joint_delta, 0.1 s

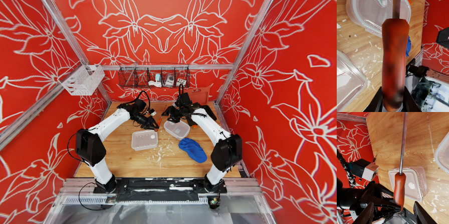R joints 24 100 92 -44 -38 51, 367 -35 232, 20 76 -62, -15 -60 -78, 54. L joints -23 107 93 -63 45 -17, 311 32 181, -14 -72 -68, -15 -66 74, 28. Camera -61 -56 790, 65 0 -76, 0 -100 -1

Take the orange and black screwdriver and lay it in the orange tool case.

R500500500500500500501 L504499516505522504489
